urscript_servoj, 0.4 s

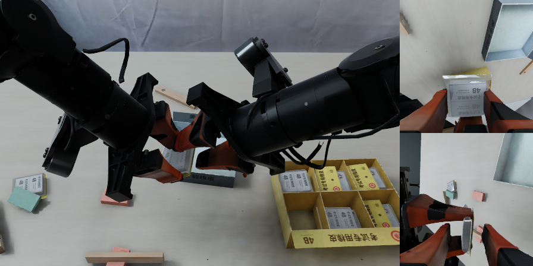R joints 28 95 -52 77 39 -29, 283 2 154, 20 77 -61, 5 -63 -78, 39. L joints -20 95 -62 -42 47 -83, 279 31 139, 10 -58 -81, 98 -9 18, 40. Camera -11 -12 476, 71 2 -71, 2 -100 -1
servoj([0.4836, 1.6509, -0.9008, 1.3361, 0.6864, -0.5108]) # right
rq_move(154) # right
servoj([-0.3511, 1.6585, -1.0842, -0.7399, 0.8242, -1.4552]) # left
rq_move(153) # left

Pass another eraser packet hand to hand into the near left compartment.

rq_move(153) # right
servoj([-0.3640, 1.6426, -1.1072, -0.7285, 0.8254, -1.4795]) # left
rq_move(255) # left
